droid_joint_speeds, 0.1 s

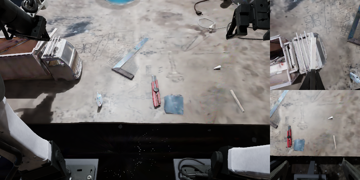R joints -13 78 98 -84 -6 -11, 276 -273 310, 46 1 -89, -1 -100 -2, 92. L joints 19 97 92 -60 16 29, 396 316 212, 48 -13 -87, -24 -97 1, 8. Camera -73 12 557, 59 0 -81, 0 -100 0

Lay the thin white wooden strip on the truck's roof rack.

[0.00, 0.00, 0.00, 0.00, 0.00, 0.00, 0.00, -0.01, 0.20, 0.13, 0.03, 0.00, -0.01, 1.00]
